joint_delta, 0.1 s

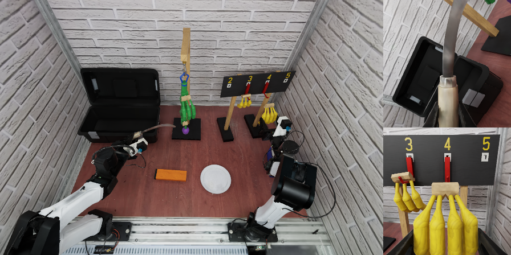R joints -25 95 34 78 -33 9, 421 -406 258, 96 15 22, 15 -99 -1, 74. L joints -14 60 20 34 0 60, 345 214 213, 96 -26 -12, -23 -47 -85, 22. Camera -140 -39 904, 62 -1 -79, 0 -100 1

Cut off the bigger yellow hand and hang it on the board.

R500500500500500500496 L498509485530498497478
